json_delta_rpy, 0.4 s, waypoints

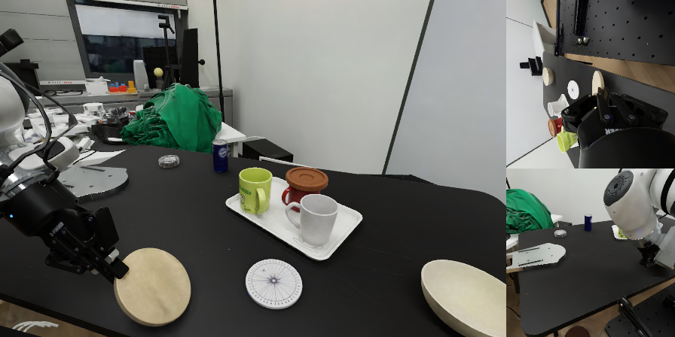R 256 -13 85, -3 -71 -71, -16 70 -69, 11. Camera 33 -261 392, 89 17 -43, 20 -98 3

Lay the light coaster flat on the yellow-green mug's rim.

{"arm": {"position": {"x": -4.2, "y": -1.0, "z": 14.5}, "rotation": {"roll": 0.0, "pitch": 1.0, "yaw": 0.3}, "grip": 0.00}}
